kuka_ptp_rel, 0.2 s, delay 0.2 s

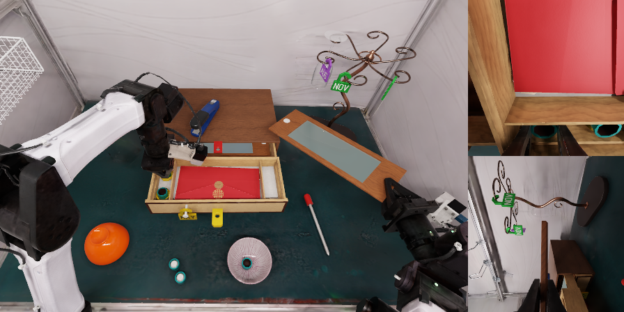R joints -37 33 15 13 -43 84, 266 -365 218, 99 8 -8, -7 -6 -100, 6. L joints -22 115 104 -79 0 67, 355 162 130, -1 0 -100, -100 -2 1, 25. Camera -20 -4 688, 61 -3 -79, 0 -100 3

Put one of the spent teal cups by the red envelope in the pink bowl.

R: GRIP(0.0)
L: PTP_REL {A1 0.13, A2 -2.19, A3 -0.42, A4 0.44, A5 0.21, A6 0.03}
L: GRIP(13.8)
